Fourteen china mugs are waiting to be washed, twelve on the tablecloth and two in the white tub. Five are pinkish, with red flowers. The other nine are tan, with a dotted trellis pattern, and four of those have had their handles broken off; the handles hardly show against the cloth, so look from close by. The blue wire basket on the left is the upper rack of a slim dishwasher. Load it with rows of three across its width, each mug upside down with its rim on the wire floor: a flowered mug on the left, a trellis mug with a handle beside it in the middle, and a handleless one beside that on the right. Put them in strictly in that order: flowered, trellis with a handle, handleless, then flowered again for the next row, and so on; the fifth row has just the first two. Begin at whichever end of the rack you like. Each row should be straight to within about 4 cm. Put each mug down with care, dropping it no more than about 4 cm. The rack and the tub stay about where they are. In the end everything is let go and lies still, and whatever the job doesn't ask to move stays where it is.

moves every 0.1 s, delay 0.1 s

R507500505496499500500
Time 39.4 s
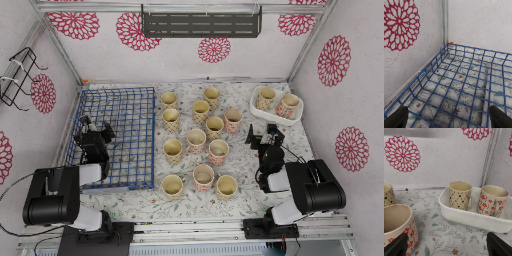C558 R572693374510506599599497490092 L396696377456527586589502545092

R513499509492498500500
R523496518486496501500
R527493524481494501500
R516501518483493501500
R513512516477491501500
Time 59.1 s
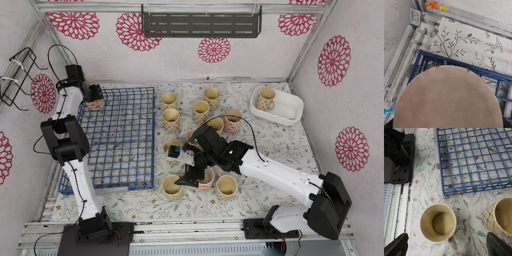C558 R485684321427568498502506600091 L379708425482583552594498535081

R517534491498498480500 L503496501
R517534492498498480500 L503496500
R517534490498498480500 L503496499
R517535488499497480500 L503496499
R518533490497498481500 L503496498
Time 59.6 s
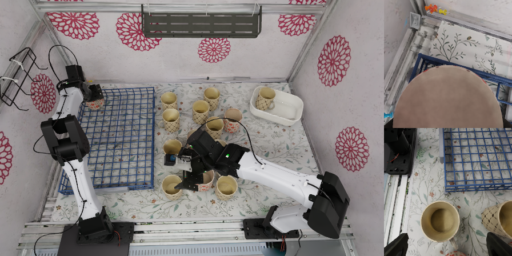C558 R484686318431573499496498600091 L379708426481582554594499534081

R518531494496500482500 L503496498
R519530496494502483500 L502496498
R519529496494502484500 L502496498
R518529495493502484500 L502496498
R518529495493502484500 L502497498
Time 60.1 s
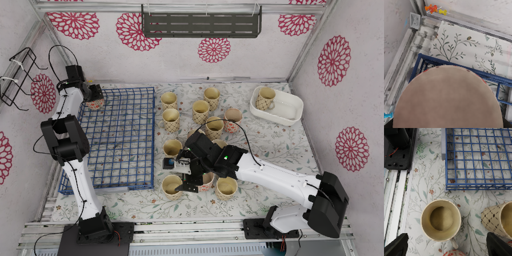C558 R484687318434575500495495600091 L379708426481582554594499534081

R518526494493501486500 L501497498
R517519493494501489500 L501497499
R514511493496501492500 L501497499
R510508495497501494500 L501497500
R507505496497500496500 L500497500
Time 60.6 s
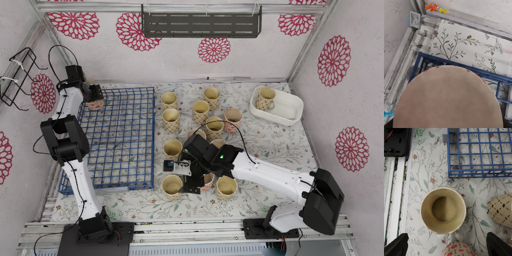C558 R487693317442581498495499600091 L379708425481582553594499534081

R504503497 L500497500
R501501498 L500497501
L500497502
L499497503
R498499501 L499497502
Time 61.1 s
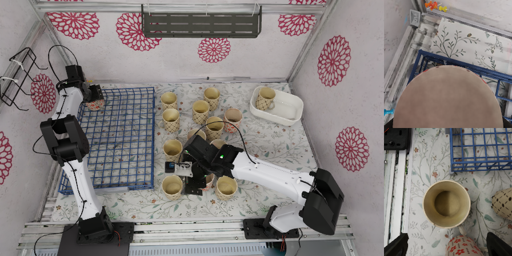C558 R489694316445583497496501600091 L379708424482583553594499534081

L499497502
L500498502
R499499499 L500497503
R499499499 L500497502
L499497502
L499498502
L500498502
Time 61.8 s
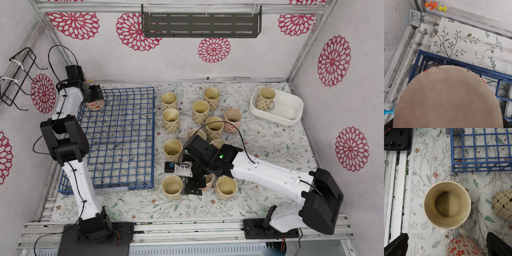C558 R489694316444583496495502600091 L379708424482583553594499534081

L500498502
L500498502
L499498502
R496509502502501502500 L499500502
R491518504503501503500 L499502502
R489532503502501502500 L500502502
R489542501 L500502502
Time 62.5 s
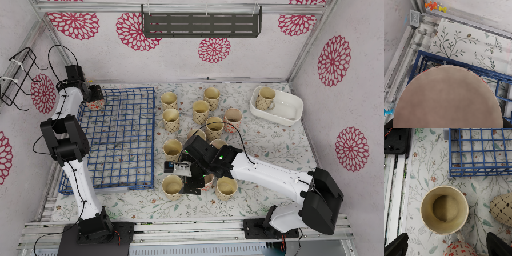C558 R487696317441581497495499600091 L379708425482583553594499534081

R483542499499502498500 L500503501
R479538498499503498500 L499504500
R476525499500503498500 L499504500500500500514
R478516500501503498500 L500504500500500500511
R486507502502503499500 L500497499499500500510
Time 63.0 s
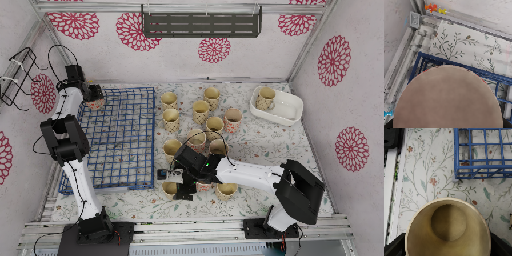C558 R480710315444582494493503600091 L379707425482582555594498534086

R490500504502503500500 L502496494497500500500
R496499504502503500500 L504493484495500499500
R498501504502503499500 L506488476493500499500
R499502503502502499500 L513486466493501496500
R499502503502502499500 L520490459493502493500
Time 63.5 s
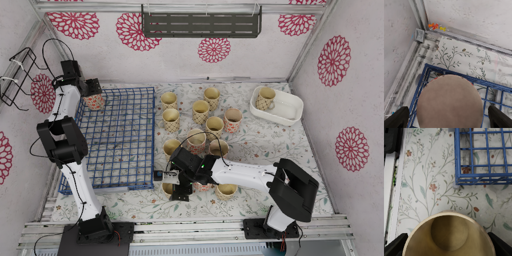C558 R477710315443582495494502600091 L379696425480577560594497534090

R500502502 L520505462491502492500
R500502501501502499460 L525515468492503489500
R500502501500501499460 L530523473492505485500
R498488500500501499460 L536526472493506482500
R496474500499500499460 L539519475496507481500
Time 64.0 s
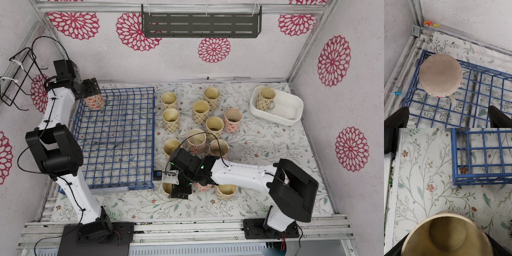C558 R477710315444583497495501600077 L386687414489577562594488531090

R500460501498501502460 L536513478497506482500
R503448502497502506490 L533510483498506484500
R509443503497503508490 L531511485498506485500
R508449500497502508490 L524517488496505488500
R508444503496503512490 L524519487495505489500
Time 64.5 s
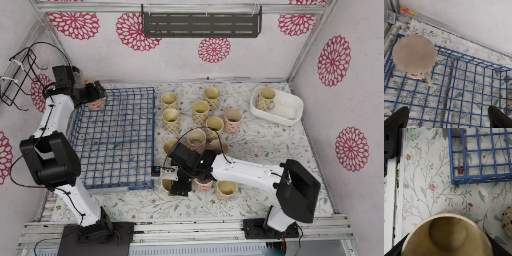C558 R478702316447584497499503600077 L397684408506574566592471525090

R509442504493504515490 L525518486495505488500
R513438506491506517490 L528517483495505487500
R508445503494504515490 L523516486495504489500
R503447506493505519490 L526513485497505488500
R500451511490507521490 L531513482497506485500
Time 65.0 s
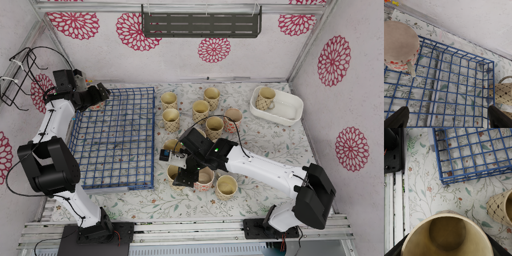C558 R483691321440580497508510599077 L403682405516572568590461520090

R500453516487509525490 L537513478497507482500
R499452523488511527490 L540510478498508481500
R497451521489510529490 L541507478499508480500
R497452518489509529490 L541507478499508480500
R497454517488509529490 L540506479499508480500
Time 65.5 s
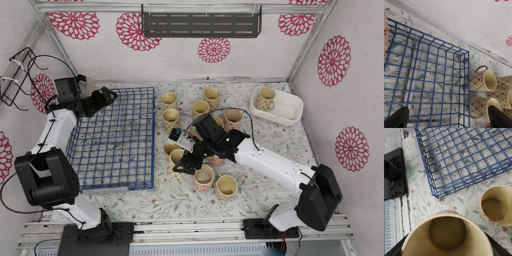C558 R485682331426567499524528593077 L415679397533563571582443511090

R498454518489509530490 L540506480499508480500
R498453519490509530490 L540506480499508480500
R499451520491509530490 L540506480499508480500
R499449521492509531490 L539505480499508480500
R499449521493510531490 L538503481499508480500
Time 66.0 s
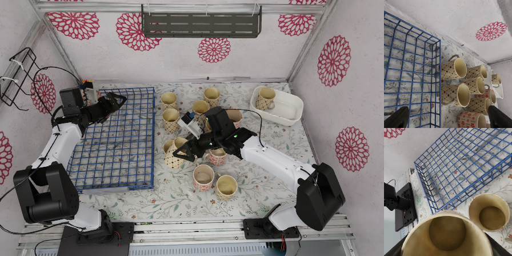C558 R486678342413550505534552578077 L429675389551548571568427501090

R500451521493510530490 L537503481499508480500
R500452521494510530490 L537502481499508480500
R501452523494510529490 L537502481499508480500
R502455525495510529490 L536501482500508480500
R503460526494510528490 L535500483500507481500
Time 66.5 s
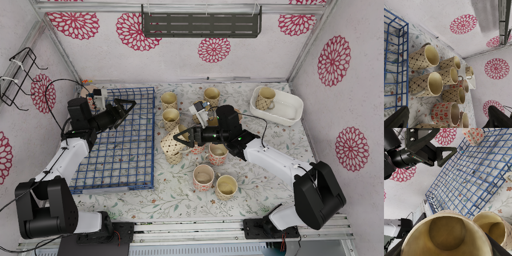C558 R486672352406529518534572560077 L442671381566531569550414491090

R505464526494511527490 L535499483500507481500
R506465527494512526490 L534498483500507481500
R508463529495514526490 L534497483501507481500
R509462530496515526490 L532497484501506482500
R510464529497515525490 L530497485501506483500
